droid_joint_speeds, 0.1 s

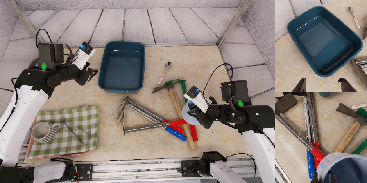R joints 3 57 61 -70 -25 -40, 204 -224 207, 35 44 -82, 75 -66 -4, 15. L joints -10 83 81 -42 20 26, 387 182 264, 60 -45 -66, -67 -74 -10, 51. Camera 0 5 796, 46 -2 -89, -3 -100 1

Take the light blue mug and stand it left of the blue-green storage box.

[0.56, 0.33, 0.15, 0.21, 0.06, 0.08, 1.00, -0.14, 0.25, 0.37, -0.31, 0.18, 0.20, 0.52]
